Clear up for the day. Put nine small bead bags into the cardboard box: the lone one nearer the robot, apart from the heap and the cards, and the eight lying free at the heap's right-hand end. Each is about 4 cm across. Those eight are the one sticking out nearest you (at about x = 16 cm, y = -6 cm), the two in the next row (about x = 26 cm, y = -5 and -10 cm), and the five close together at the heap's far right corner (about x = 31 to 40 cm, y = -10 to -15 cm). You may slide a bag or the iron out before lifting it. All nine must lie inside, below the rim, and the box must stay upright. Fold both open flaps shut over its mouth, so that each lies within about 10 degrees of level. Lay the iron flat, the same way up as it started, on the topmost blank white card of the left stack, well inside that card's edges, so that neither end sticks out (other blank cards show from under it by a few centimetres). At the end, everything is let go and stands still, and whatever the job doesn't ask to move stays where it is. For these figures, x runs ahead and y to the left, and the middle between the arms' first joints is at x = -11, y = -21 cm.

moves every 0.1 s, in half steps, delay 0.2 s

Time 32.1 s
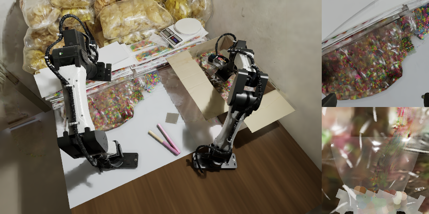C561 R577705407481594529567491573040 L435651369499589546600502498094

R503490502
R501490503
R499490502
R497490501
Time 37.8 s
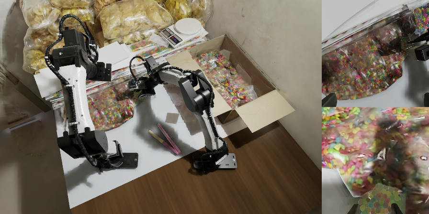C561 R465715385435575491469485594035 L435651369499589546600502498094

R507542488489498491500
R519546477489498491500
R521546478488500493500
R525548475488500493500
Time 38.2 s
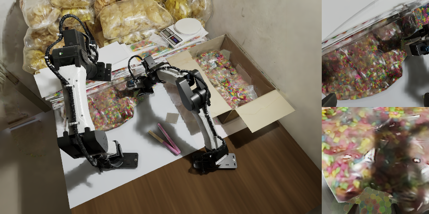C561 R463718389435575490468484593035 L435651369499589546600502498094

R525550478488500493500
R531544484491500492500
R536534492493500493500
R546530494493500493500
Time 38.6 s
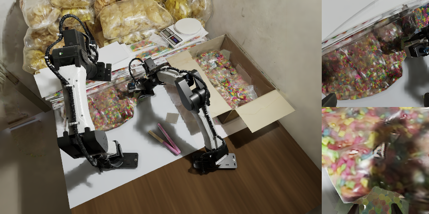C561 R464721387436575488466486593035 L435651369499589546600502498094

R555530492491500492500
R565528494488502493500
R569526496489504491500
R566518492488506490500
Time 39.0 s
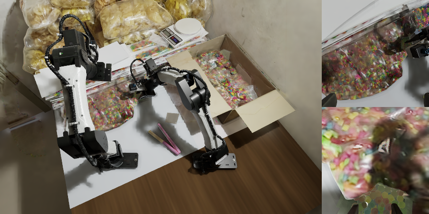C561 R465722387435575487464485592035 L435651369499589546600502498094

R566508489487506487500
R556488505489518488500
R549468524493528489500
R546466524487556487500
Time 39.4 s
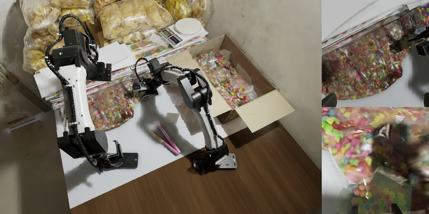C561 R469722389434574487464485592035 L435651369499589546600502498094

R544464523483580485500
R543464510478604482500
R537464509479620480500
R528462504481630481504
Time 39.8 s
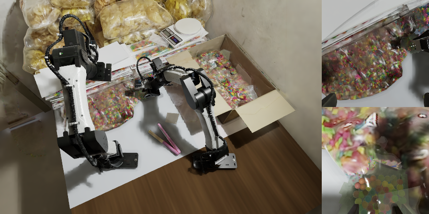C561 R474721389436577497490496599035 L435651369499589546600502498094

R520460498485636483500
R522460499486640484506
R531460503489642484500
R533460507491638485506
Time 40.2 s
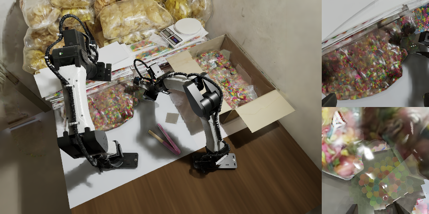C561 R474719384451585518543506590039 L435651369499589546600502498094

R535460505493632484500
R524454515499614487500
R517458522502596489500
R521486523502572489500
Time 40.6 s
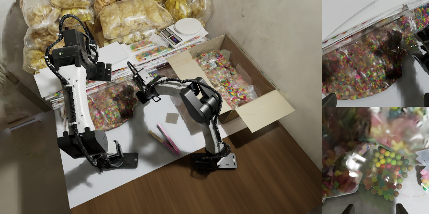C561 R471715382468589532581508559045 L435651369499589546600502498094

R529512518500554486500
R537532516499538483500
R536538518502526482500
R537526516505520484500
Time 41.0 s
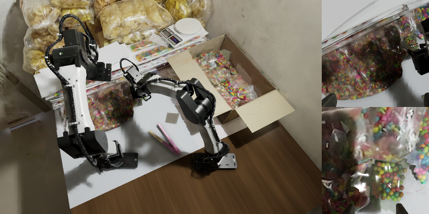C561 R467711385477589539594509533045 L435651369499589546600502498094

R534514514506516487500
R531500515507514488500
R531498515507514488500
R531498515507512488500
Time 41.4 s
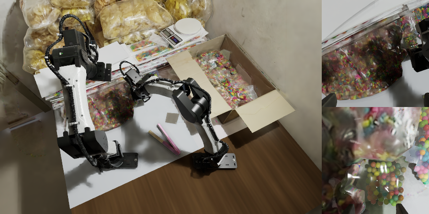C561 R468716385481590538596508528045 L435651369499589546600502498094

R531498515507512488500
R529498511506510490500
R525498509505508492500
R517500506503506495500
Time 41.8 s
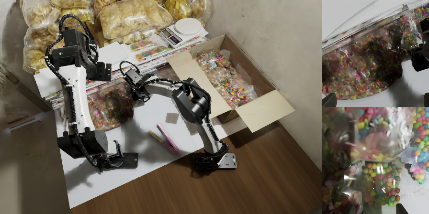C561 R470716386484590541596505526045 L435651369499589546600502498094

R512500503
R507500500
R504500498
R502500497
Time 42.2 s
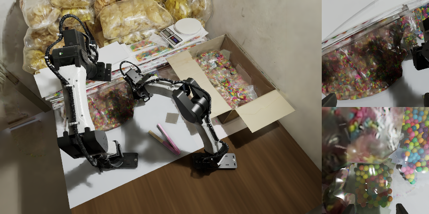C561 R471715387487590543597502524045 L435651369499589546600502498094

R500500496
R500500496
R502500497
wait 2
R498494499
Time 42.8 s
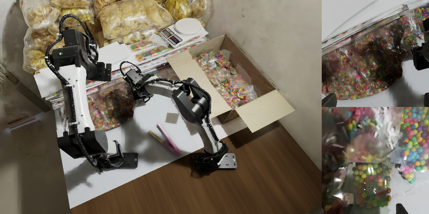C561 R472716387488590542597502524045 L435651369499589546600502498094

R496494500
R496494500
R497494501
R497494501
R497494501
R496494500
R498506503498516499500
R497518508495532497500
R491530518496534495500
R485548528497530493500
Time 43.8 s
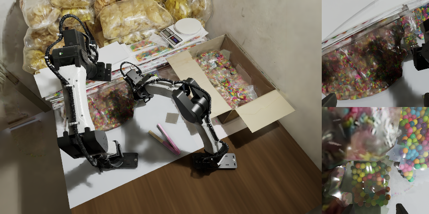C561 R472716387489590542598502521045 L435651369499589546600502498094

R496564518495520490500
R504564509494514487500
R506548506496508488500
R503534511498506492500
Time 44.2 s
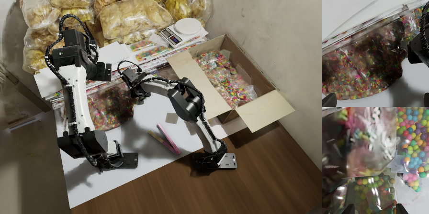C561 R470719390493591542600504508045 L435651369499589546600502498094

R501528510500504493500
R501526510500504493500
R502528508500504493500
R502528508500504493500
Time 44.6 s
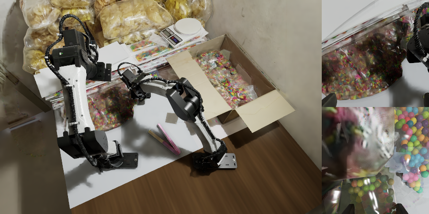C561 R470721390495591541600503506045 L435651369499589546600502498094

R502528508500502493495
R502528508501502491495
R504524505500502493492
R502512504500502496492
R502502501501502498492
